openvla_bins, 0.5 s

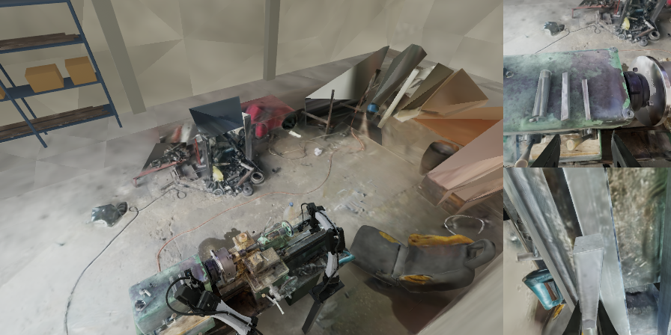R 425 458 1732, 1 74 68, -27 -65 71, 12. L -287 568 1174, -36 1 93, 89 -28 35, 46. Camera 1765, 0 -74 -68

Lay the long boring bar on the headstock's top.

140 124 96 124 139 172 0 160 108 142 128 130 149 131
